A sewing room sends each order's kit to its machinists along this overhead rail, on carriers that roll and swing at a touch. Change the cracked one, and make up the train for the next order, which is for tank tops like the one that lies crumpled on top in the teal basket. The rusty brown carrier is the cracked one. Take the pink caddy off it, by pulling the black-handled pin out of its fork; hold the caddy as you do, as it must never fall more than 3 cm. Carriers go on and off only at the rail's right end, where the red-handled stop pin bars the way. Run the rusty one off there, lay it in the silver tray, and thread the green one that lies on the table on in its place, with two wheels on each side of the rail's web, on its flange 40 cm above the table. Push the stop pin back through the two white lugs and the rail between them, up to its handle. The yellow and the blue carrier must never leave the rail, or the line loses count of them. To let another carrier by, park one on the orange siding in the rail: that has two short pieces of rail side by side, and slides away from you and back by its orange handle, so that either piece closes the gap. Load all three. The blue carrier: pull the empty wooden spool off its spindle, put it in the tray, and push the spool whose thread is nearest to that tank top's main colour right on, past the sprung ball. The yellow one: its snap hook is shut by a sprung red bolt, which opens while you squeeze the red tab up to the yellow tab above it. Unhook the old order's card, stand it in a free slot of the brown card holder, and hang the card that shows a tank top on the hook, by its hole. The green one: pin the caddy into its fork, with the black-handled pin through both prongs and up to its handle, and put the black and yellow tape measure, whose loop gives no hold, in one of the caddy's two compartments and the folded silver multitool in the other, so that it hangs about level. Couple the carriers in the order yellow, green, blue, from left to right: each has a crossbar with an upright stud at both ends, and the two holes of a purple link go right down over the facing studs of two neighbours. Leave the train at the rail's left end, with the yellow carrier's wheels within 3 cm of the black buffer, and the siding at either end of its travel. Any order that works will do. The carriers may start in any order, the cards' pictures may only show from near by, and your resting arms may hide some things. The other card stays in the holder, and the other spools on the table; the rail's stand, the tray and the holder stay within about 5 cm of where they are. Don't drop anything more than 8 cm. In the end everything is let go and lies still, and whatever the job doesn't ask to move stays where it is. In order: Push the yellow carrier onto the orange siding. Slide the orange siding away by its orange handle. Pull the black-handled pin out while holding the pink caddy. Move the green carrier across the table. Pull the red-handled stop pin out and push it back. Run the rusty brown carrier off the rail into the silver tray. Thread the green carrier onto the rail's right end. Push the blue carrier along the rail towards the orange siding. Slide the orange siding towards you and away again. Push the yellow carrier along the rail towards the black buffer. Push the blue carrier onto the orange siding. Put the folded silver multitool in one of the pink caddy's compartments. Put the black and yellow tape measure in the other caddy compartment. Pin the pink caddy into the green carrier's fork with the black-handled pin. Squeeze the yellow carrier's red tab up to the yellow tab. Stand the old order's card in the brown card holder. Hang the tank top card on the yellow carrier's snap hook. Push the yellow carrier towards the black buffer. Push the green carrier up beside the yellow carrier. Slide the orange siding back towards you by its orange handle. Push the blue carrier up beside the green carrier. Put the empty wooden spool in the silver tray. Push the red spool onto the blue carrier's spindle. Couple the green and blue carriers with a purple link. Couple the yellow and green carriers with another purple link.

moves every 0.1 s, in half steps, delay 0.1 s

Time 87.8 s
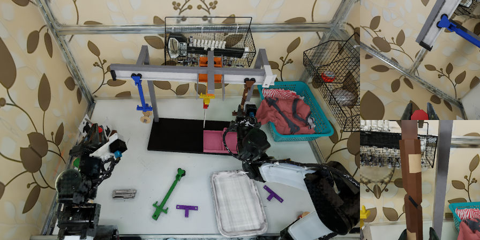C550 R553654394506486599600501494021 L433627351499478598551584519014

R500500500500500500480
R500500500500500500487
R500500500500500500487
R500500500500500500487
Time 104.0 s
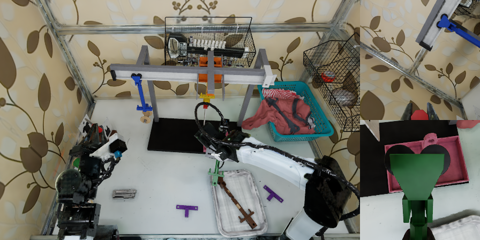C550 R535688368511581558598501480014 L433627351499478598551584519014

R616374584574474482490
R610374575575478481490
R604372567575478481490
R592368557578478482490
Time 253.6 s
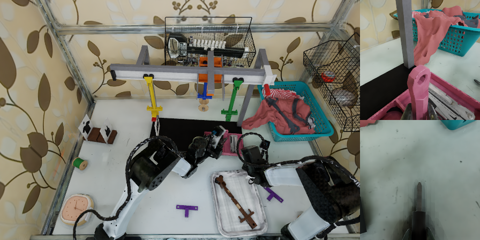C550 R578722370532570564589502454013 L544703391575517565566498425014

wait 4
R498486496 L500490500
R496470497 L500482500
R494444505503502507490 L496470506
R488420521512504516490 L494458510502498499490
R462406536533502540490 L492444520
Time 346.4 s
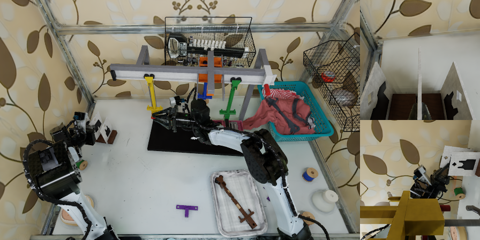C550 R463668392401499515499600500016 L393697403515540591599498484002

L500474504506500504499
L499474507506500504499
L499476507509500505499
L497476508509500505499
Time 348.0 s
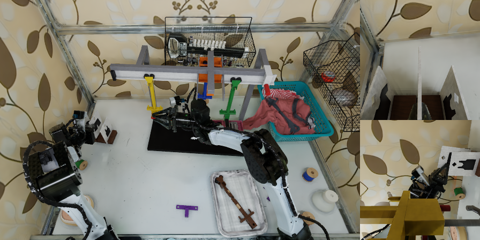C550 R463668392401499515499600500016 L393694403515538591599499484002

L499496503
hold
hold
hold
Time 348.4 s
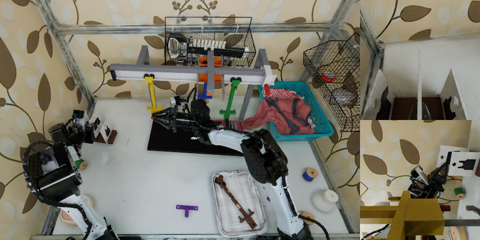C550 R463668392401499515499600500016 L393693404515538591599499484002

hold
L499506498500500504499
L499508498501502506499
L499512498500502509499
L499514498501504511499
L499514498500502509499
L499516498499502507499
L501516497
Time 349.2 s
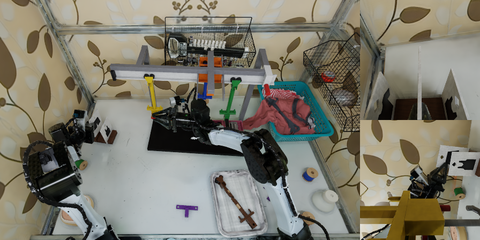C550 R463668392401499515499600500016 L393693404515537592598503483002

L501518497
L501518497
L501518497
L501518497
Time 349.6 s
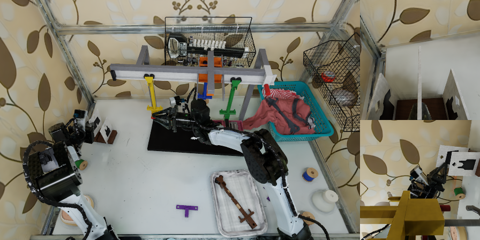C550 R463668392401499515499600500016 L393693404515536592598505482002

L500518496
L500518496
L500518496
L501516497
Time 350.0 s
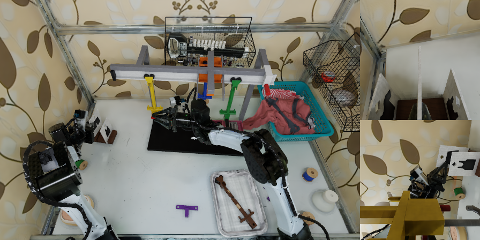C550 R463668392401499515499600500016 L393694404515537592598505482002

L499510498
hold
hold
hold
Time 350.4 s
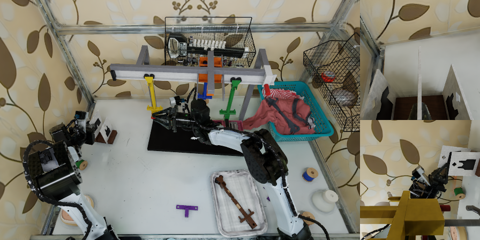C550 R463668392401499515499600500016 L393695404515538591598505482002

L502500499
L502500499500498496499
L504500500498496492499
L504498500499496489499
L503496501499496489499
L502496499500496491499
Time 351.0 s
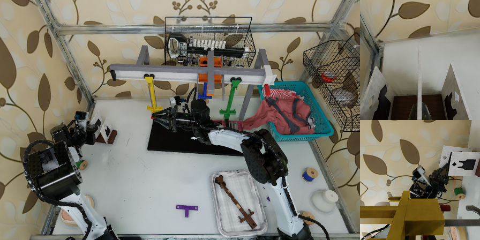C550 R463668392401499515499600500016 L393696403515539591599501483002

L501494502501496493499
L500494500
L499492503
L499492503
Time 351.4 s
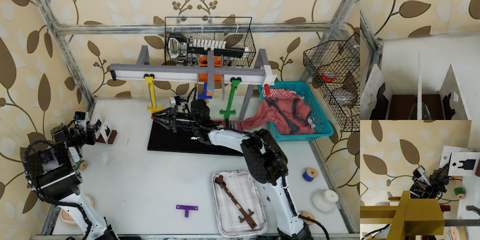C550 R463668392401499515499600500016 L394696403515539591599499484002

L501492502
L500494500
L500494500
L500496500
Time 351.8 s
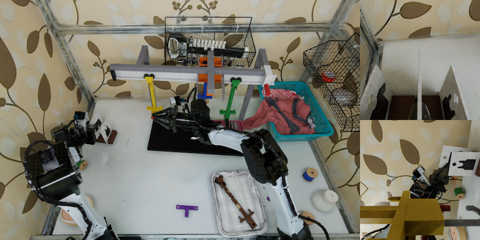C550 R463668392401499515499600500016 L394696404515538591599498485002

L500496500
L500496500
L500496500
L500496500
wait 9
L500500500
L500502500
L500506500
L500512500
L500514500501502502499
L498518501
L498520501499500498499
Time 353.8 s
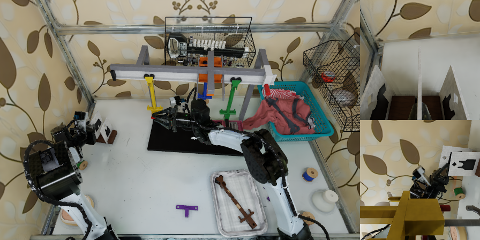C550 R463668392401499515499600500016 L394695404514537592599499485002

L500526500
L496532500
L493536499496498495499
L491538500
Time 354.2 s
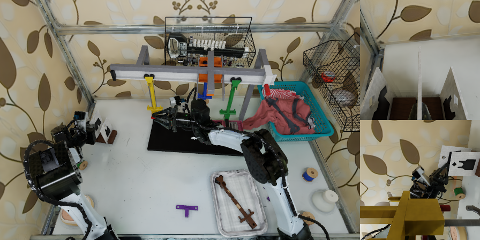C550 R463668392401499515499600500016 L393695404514536592599500485002

L493538499495500498499
L495534498
L496532500
L496530500
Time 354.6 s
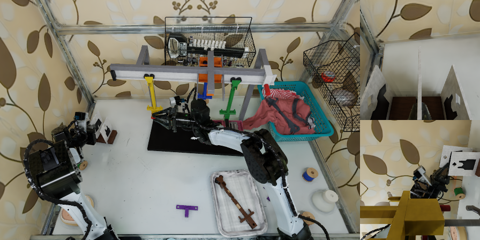C550 R463668392401499515499600500016 L393696404514536592599499485002

L496530500
L497528499
L497528499
L497524499
L497520499
L498518496
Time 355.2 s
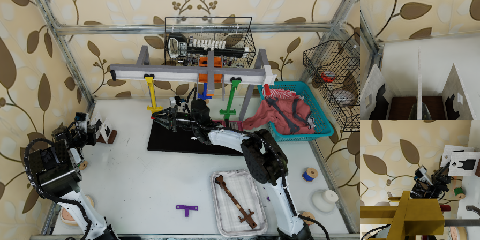C550 R463668392401499515499600500016 L393697404515536592599500484002

L498518496494500496499
L498516496494500496499
L498516496494498496499
L500516496494498496499
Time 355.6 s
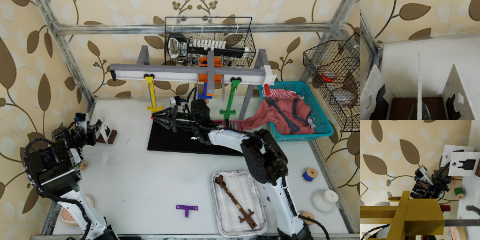C550 R463668392401499515499600500016 L393697405516535592599500483002

L500516496494498496499
L500516496494498496499
L502514495494498496499
L502514495494498496499
L502512495494500496499
L504508494492500497499
L507500497492500497499
L512494497495502498499
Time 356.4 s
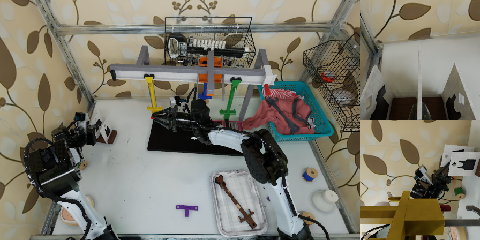C550 R463668392401499515499600500016 L393697405516536592599499483002

L512486497
L509478496496500502499
L509472496
L508468494
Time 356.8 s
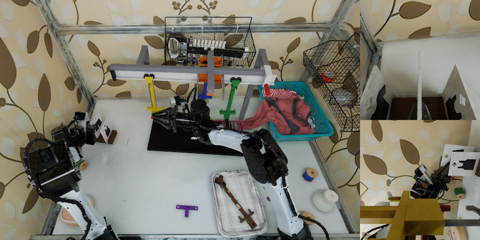C550 R463668392401499515499600500016 L393697405516538591599498483002

L506468495
L507466497
L507470497
L505472497
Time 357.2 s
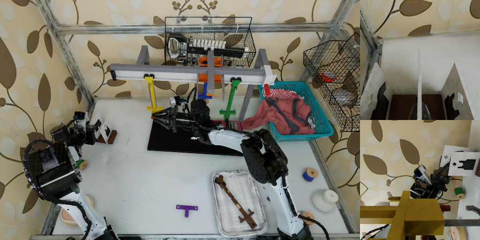C550 R463668392401499515499600500016 L393697404516540590599497484002

L506472499506500504499
L506472499505500502499
L506472499506502504499
L506472499506500504499
L506472499505500502499
L506472499505500502499
L504474500506502504499
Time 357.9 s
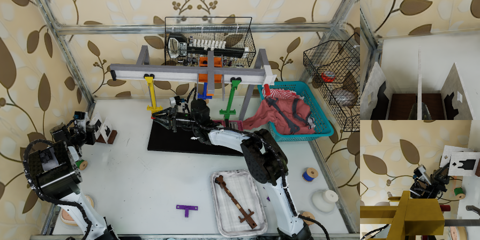C550 R463668392401499515499600500016 L393697403515541590599497485002

L504476503508502503499
L503476505509502505499
L501478506509502505499
L500478509509502505499
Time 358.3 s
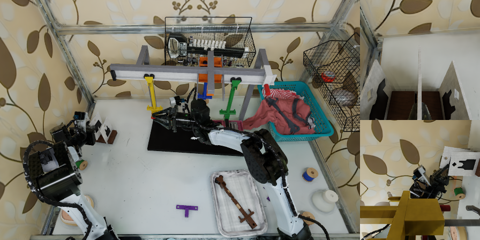C550 R463668392401499515499600500016 L393697403515541590599497485002

L500478509509502505499
L499478507509502505499
L499480507508502503499
L498486505505502502499
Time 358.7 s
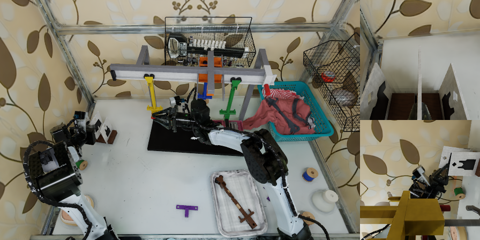C550 R463668392401499515499600500016 L393695403514539591599499485002

L500492504
L501496502
hold
hold
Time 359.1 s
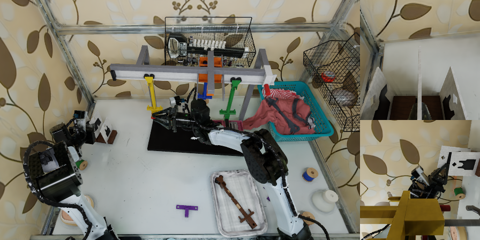C550 R463668392401499515499600500016 L393694403515538591599499484002

hold
hold
hold
hold
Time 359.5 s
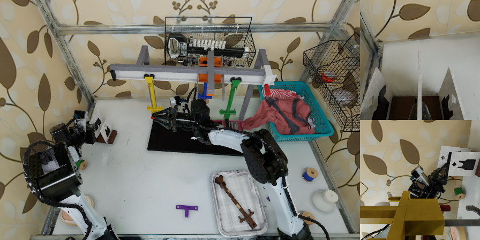C550 R463668392401499515499600500016 L394694403515538591599499484002

hold
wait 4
L494504501
L487508502
L487510502
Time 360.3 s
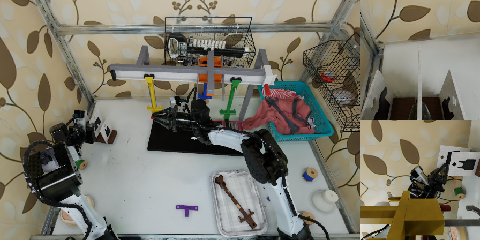C550 R463668392401499515499600500016 L393693404515537592599500484002

L489516501
L489522496
L493526495
L496528495495498498499
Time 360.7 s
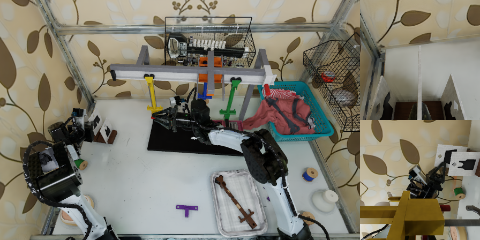C550 R463668392401499515499600500016 L393691405515536592599500483002

L496528495495498498499
L496528495495498498499
L496526495
L497522495
L498514496
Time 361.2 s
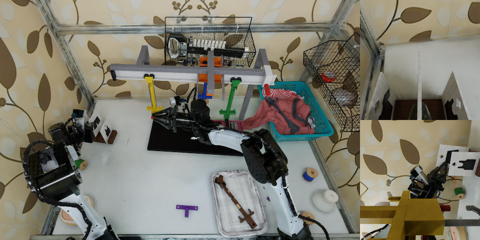C550 R463668392401499515499600500016 L392694404516537591599499484002

L498508496
L501506497
L500506496
L501506497
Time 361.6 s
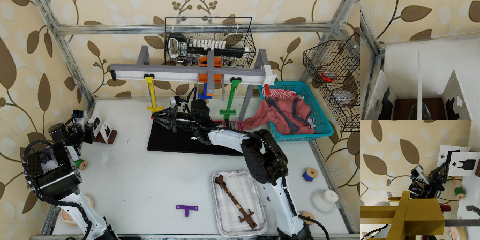C550 R463668392401499515499600500016 L392694404515537591599499484002

hold
hold
hold
hold
